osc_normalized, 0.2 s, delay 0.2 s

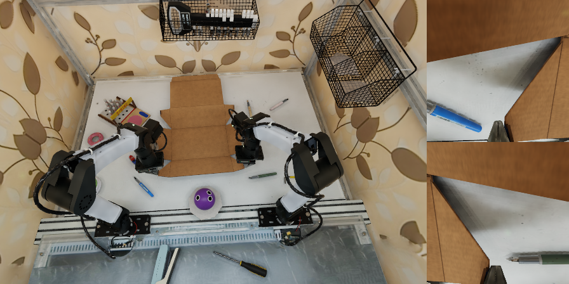R 200 -176 51, -18 7 -98, -2 -100 -7, 0. L 189 186 50, -18 -8 -98, 8 -99 7, 0. Camera -141 -33 889, 48 -2 -88, -6 -100 -1

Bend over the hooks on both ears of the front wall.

[0.001, -0.002, -0.004, 0.008, 0.003, 0.005, 0.99, 0.001, -0.004, 0.003, 0.005, 0.003, -0.009, 0.99]
